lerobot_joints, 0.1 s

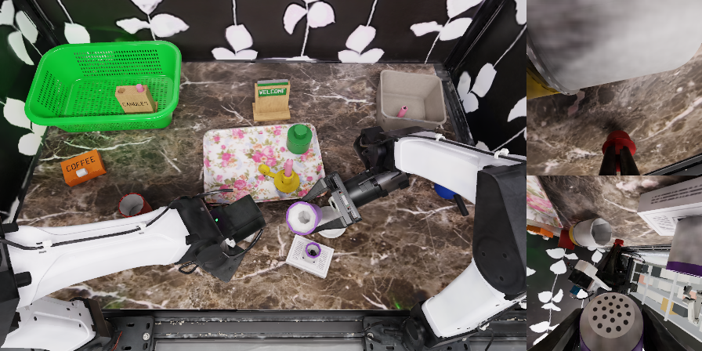R joints 13 102 58 -62 -65 59, 213 -98 120, -31 86 -41, -89 -42 -20, 52. L joints -61 91 51 -47 -2 -28, 141 81 38, 2 -3 -100, -51 -86 1, 5. Camera -3 -2 719, 45 -1 -89, 0 -100 1
{"right_j1.pos": 13.2, "right_j2.pos": 102.3, "right_j3.pos": 57.8, "right_j4.pos": -61.6, "right_j5.pos": -64.8, "right_j6.pos": 59.4, "right_grip.pos": 55, "left_j1.pos": -61.2, "left_j2.pos": 91.4, "left_j3.pos": 51.1, "left_j4.pos": -47.1, "left_j5.pos": -1.8, "left_j6.pos": -27.6, "left_grip.pos": 5}

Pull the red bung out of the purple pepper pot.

{"right_j1.pos": 13.2, "right_j2.pos": 102.3, "right_j3.pos": 57.8, "right_j4.pos": -61.6, "right_j5.pos": -64.8, "right_j6.pos": 59.4, "right_grip.pos": 43, "left_j1.pos": -60.6, "left_j2.pos": 93.4, "left_j3.pos": 50.7, "left_j4.pos": -46.5, "left_j5.pos": -0.7, "left_j6.pos": -27.0, "left_grip.pos": 0}
